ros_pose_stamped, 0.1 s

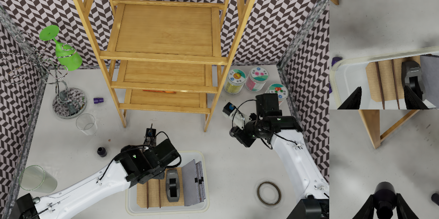R 344 -263 137, 33 25 -91, 72 -69 8, 33. L 226 48 147, 32 -3 -95, -11 -99 -1, 61. Camera 15 -3 941, 47 0 -88, -2 -100 -1
right_pose: {position: {x: 0.3441, y: -0.2626, z: 0.1371}, orientation: {x: -0.895, y: -0.393, z: -0.206, w: 0.048}}
right_gripper: {position: 0.0334}
left_pose: {position: {x: 0.2259, y: 0.0483, z: 0.1470}, orientation: {x: 0.985, y: -0.056, z: 0.162, w: 0.004}}
left_gripper: {position: 0.0611}

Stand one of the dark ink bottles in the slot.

right_pose: {position: {x: 0.3156, y: -0.2358, z: 0.1514}, orientation: {x: -0.873, y: -0.433, z: -0.215, w: 0.062}}
right_gripper: {position: 0.0302}
left_pose: {position: {x: 0.2262, y: 0.0765, z: 0.1536}, orientation: {x: 0.985, y: -0.116, z: 0.129, w: 0.006}}
left_gripper: {position: 0.0601}
